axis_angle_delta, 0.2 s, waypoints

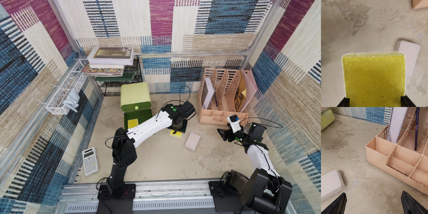R 298 -334 147, 79 38 -48, 42 -91 -1, 80. L 292 -45 178, 32 -14 -94, -32 -95 3, 56. Camera -128 55 880, 64 0 -77, -3 -100 -2

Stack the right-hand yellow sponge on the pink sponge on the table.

right position: 0.0 0.0 0.0; gripper: 8.0
left position: -0.8 -2.7 -3.2; rotation: 0.27 0.00 -0.96 2.4; gripper: 5.2
